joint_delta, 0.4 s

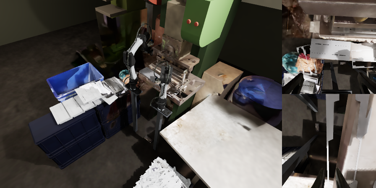R joints 33 87 47 -46 -7 -61, 200 -47 42, -1 14 -99, 100 6 0, 20. L joints 14 77 98 -84 6 11, 276 247 318, 47 0 -88, 1 -100 1, 93. Camera -800 -731 1170, 49 50 -71, 71 -70 0

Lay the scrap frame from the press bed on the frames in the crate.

R514525466559502516499
